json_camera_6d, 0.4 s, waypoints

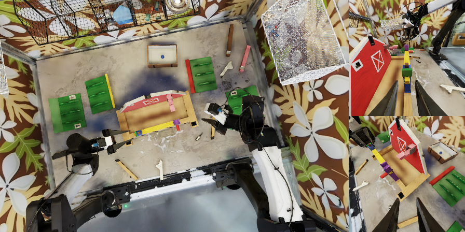R 127 -1 687, -75 -20 63, 39 -90 19, 31. L -191 83 713, 96 -28 6, 28 96 -5, 34. Camera 867, 0 -8 -100
{"right": {"position": [0.127, -0.001, 0.687], "rotation": [-0.535, -0.389, -0.750, 0.394, -0.900, 0.186], "gripper": 0.031}, "left": {"position": [-0.191, 0.083, 0.713], "rotation": [0.039, -0.066, -0.997, 0.279, 0.959, -0.053], "gripper": 0.034}}

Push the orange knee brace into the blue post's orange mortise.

{"right": {"position": [0.232, 0.107, 0.687], "rotation": [-0.590, -0.712, -0.381, 0.665, -0.696, 0.271], "gripper": 0.031}, "left": {"position": [-0.242, 0.043, 0.688], "rotation": [0.058, -0.161, -0.985, 0.576, 0.812, -0.099], "gripper": 0.034}}
